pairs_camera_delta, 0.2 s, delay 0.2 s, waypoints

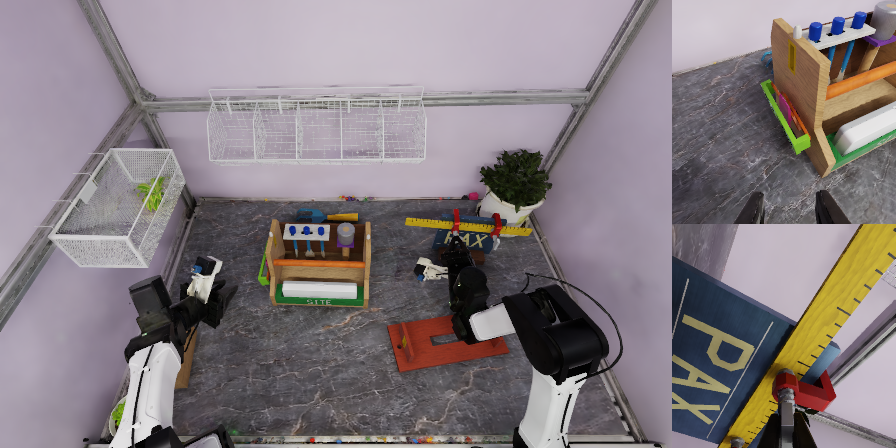R 322 47 913, 15 -77 62, -50 -60 -63, 6. L -254 147 797, 43 -31 85, 88 36 -31, 29. Camera 872, -2 -64 -77

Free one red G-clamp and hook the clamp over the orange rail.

R: position x=-3 y=-24 z=-35 rotation rx=+6.7 ry=-1.9 rz=+0.4 grip=-6 | L: position x=+0 y=+0 z=+0 rotation rx=+0.3 ry=-0.5 rz=-0.2
